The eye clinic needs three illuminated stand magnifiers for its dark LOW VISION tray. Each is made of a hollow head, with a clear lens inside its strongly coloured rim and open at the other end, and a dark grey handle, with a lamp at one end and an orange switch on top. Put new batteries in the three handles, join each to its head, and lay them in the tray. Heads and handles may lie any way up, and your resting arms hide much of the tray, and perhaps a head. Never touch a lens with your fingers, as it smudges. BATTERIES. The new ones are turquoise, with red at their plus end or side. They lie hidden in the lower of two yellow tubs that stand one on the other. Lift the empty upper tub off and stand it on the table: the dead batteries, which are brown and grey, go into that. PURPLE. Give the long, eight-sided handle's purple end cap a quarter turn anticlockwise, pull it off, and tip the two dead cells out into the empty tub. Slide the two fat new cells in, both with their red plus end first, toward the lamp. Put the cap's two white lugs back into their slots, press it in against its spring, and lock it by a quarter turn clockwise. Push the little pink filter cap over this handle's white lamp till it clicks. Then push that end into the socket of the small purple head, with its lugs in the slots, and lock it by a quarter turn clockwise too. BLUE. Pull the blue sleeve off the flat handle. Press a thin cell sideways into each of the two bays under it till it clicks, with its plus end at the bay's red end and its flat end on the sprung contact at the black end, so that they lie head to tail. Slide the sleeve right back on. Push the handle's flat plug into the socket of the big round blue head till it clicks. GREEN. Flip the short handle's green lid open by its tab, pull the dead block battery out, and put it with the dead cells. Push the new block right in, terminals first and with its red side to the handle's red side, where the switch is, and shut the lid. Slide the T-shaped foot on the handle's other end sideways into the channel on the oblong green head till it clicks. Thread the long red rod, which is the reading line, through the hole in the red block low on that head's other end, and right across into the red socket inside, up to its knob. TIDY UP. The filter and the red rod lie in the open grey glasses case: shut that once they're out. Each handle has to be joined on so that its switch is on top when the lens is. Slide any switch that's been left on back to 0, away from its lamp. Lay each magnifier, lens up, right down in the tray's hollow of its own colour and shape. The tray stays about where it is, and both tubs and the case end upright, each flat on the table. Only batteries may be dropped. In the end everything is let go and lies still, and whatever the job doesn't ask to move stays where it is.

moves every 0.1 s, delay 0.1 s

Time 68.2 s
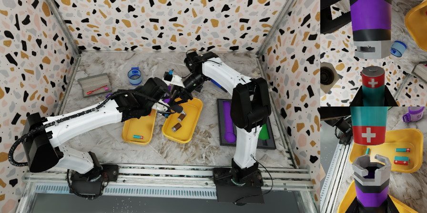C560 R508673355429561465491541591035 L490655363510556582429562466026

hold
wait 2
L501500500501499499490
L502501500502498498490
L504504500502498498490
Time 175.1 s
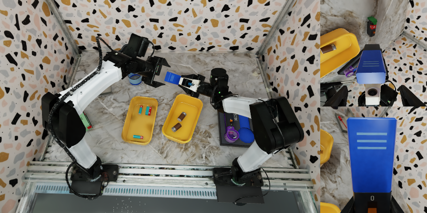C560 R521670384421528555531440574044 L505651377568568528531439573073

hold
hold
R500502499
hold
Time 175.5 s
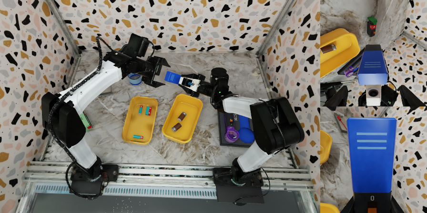C560 R522670384422528556531440574044 L505651377568568528531439573073

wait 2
L503503503501500500500
L506505507503500499500
L511511510
L515518512
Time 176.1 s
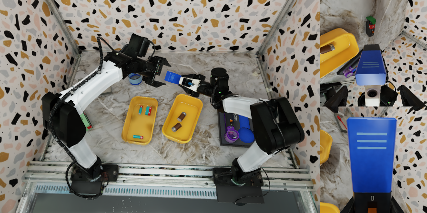C560 R522670384422528556531440574044 L507651378568567528531438572073

L514521509500500501500
L512519506499500501500
L506512503
L502507502
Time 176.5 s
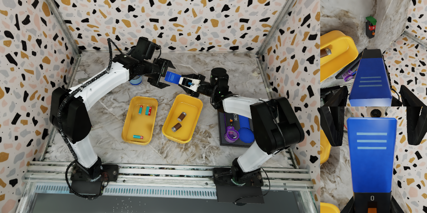C560 R522670384422528556531440574044 L511657380568568528532438572073

L499504501
L499504500
L498503500499499501460
L498503500499499501460
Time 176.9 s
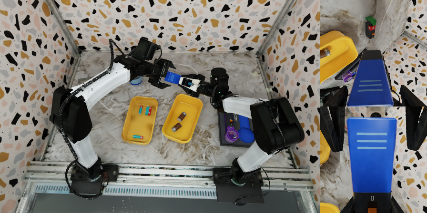C560 R521670384422528556531440574044 L512658380568567528532438572064

L499503500499499501475
L499501501500499500487
L499501501500500500487
L499501501500500500487
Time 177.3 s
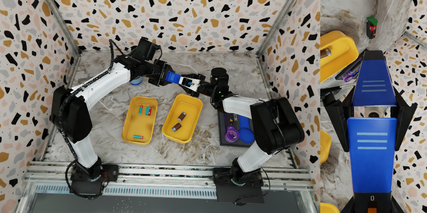C560 R522670384422528556531440574044 L512658380568568528532439573044

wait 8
R505507502497502499490 L499498501
R510514504495505498490 L497496503501499499490
R515523507492508496490 L496491503502499499490
R520533508489511494490 L495486504503499498490
R525541510486513492490 L495480505504498497490
R529549511483515491490 L494475506506498496490
R531552512483516490490 L495471507508498494490
R532555513482517490490 L495467509509498492490
R529551511483515491490 L493470506508498493490
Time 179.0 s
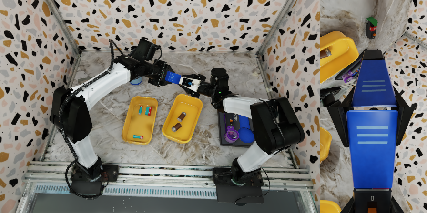C560 R523672385424531557532441574044 L511658380568568528531439573044

R524545508485513492490 L492474501507499494490
R523542507486512493490 L492475498504499500490
R523540508487512493490 L492475496502498505490
R523539508487512493490 L495469500505497504490
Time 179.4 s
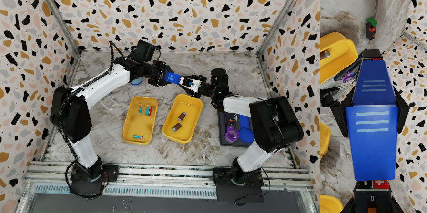C560 R524674385425533557533443576044 L511659381569567528530439573044

R523539508487512493490 L500465505508497501490
R521537507488511493490 L501469505510498497490
R521534506489511493490 L502469502512499493490
R520532506489511493490 L499471498507502494490
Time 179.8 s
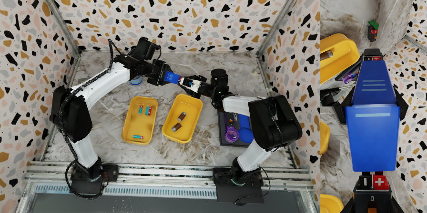C560 R525676386425534557533444576044 L510659381566569529530440574044

R519530505490510493490 L495474494501505496490
R514521503493508495490 L492467495501505498490
R510516502494507496490 L492464496502505498490
R499500498500501499490 L492466494504504497490
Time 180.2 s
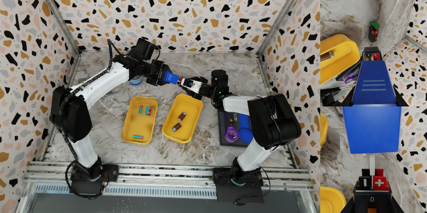C560 R529682387430541559536448578044 L508659381566570528531441575044

R483480493506493504490 L493468490505502496490
R474461493513488508490 L488473484503502498490
R470451493516486510490 L483474479502502499490
R467446491518484511490 L480474478500502499490
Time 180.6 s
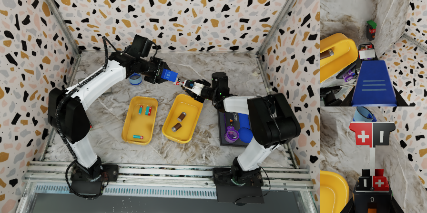C560 R532687386436548560538452579044 L507655380567569529531439573044

R465441490520483512490 L480478478498502500490
R467442491519484511490 L484482482498502500490
R469443492519485511490 L487483483498503499490
R471445492518486510490 L488481485499503499490
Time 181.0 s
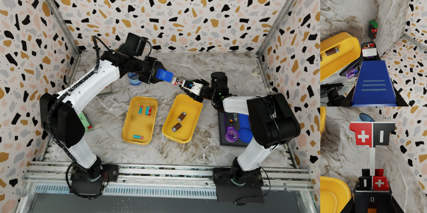C560 R529685386432544559536451579044 L502652377566570528532440574044

R472445492518486510490 L488478486500502498490
R473446492518487510490 L489475486501502498490
R474446493518487510490 L492474488502502497490
R474447493518487510490 L493473489503502497490
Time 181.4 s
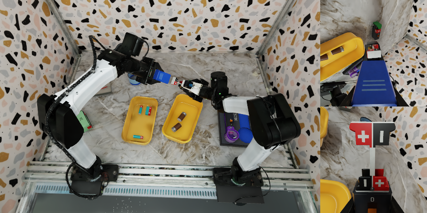C560 R528684385431543558535450579044 L499652376565571526533443575044

R474448492517487509490 L493473492503501496490
R474448492517487509490 L493471493504501496490
R475449492517488509490 L494472493504501496490
R475449493516488509490 L496474492504501497490
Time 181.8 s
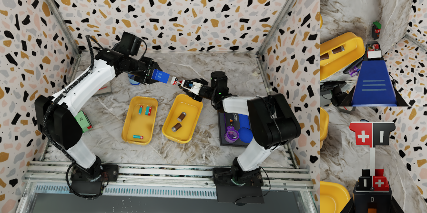C560 R528683385430542558535449579044 L498650376565571526533442575044

R476449493516488509490 L497475492503502497490
R476450493516488509490 L497476492503502497490
R476450493516488509490 L497477492503502497490
R478453494515489508490 L498477493503501497490
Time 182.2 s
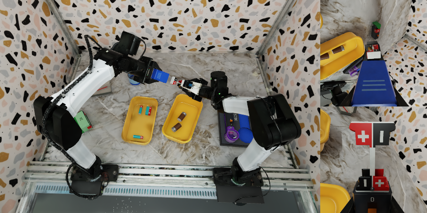C560 R526681385428539557534448578044 L497650375565571527533442575044

R485464497512492506490 L498479494503501497490
R491477501509495504490 L499485496502501498490
R496489502505498502490 L499495498
R499497502 L500503500
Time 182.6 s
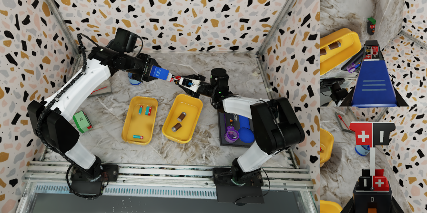C560 R522671384422529555531441575044 L497643374568568528531438572044

L500505500
R500502502 L501505501
R501503501 L501504501
R501503501 L501504502
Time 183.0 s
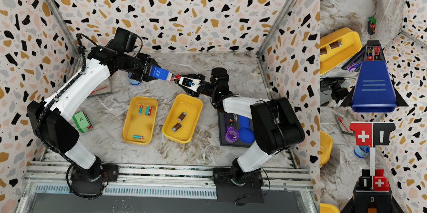C560 R521669384421527555531440574044 L497643373568568528532439572044

R501504501 L501504502
R501504501 L501504502
R501504501 L501504502
R501504501 L501504502
R501503501 L501503501
R501504501 L501503501
R501503501
R501503500
